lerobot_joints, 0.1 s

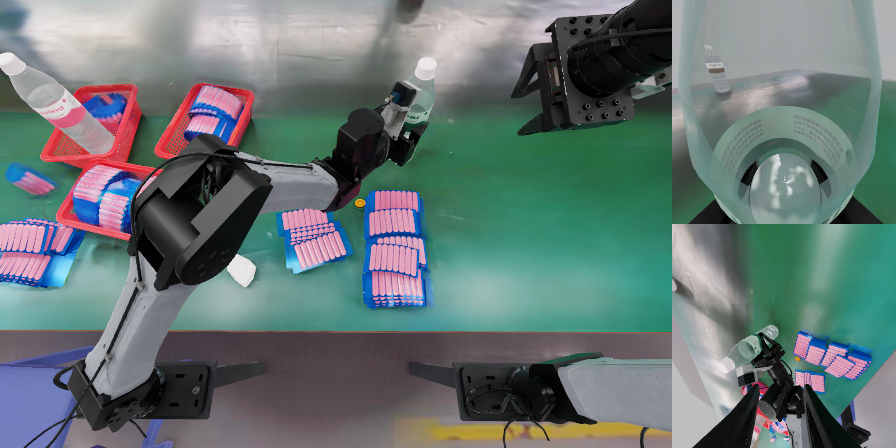R joints 12 92 107 -83 0 94, 331 -239 286, 36 8 -93, -92 -12 -37, 46. L joints -44 143 93 44 0 0, 490 -157 107, 72 -68 -11, -69 -73 -1, 54. Camera 58 -6 553, 41 1 -91, 0 -100 -1
{"right_j1.pos": 11.9, "right_j2.pos": 91.6, "right_j3.pos": 106.8, "right_j4.pos": -83.4, "right_j5.pos": 0.1, "right_j6.pos": 94.0, "right_grip.pos": 48, "left_j1.pos": -43.6, "left_j2.pos": 143.3, "left_j3.pos": 93.1, "left_j4.pos": 44.0, "left_j5.pos": -0.2, "left_j6.pos": 0.1, "left_grip.pos": 57}

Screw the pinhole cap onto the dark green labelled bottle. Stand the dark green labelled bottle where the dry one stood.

{"right_j1.pos": 11.9, "right_j2.pos": 91.6, "right_j3.pos": 106.8, "right_j4.pos": -83.4, "right_j5.pos": 0.1, "right_j6.pos": 94.0, "right_grip.pos": 49, "left_j1.pos": -43.6, "left_j2.pos": 143.6, "left_j3.pos": 93.0, "left_j4.pos": 43.7, "left_j5.pos": -0.2, "left_j6.pos": 0.3, "left_grip.pos": 99}
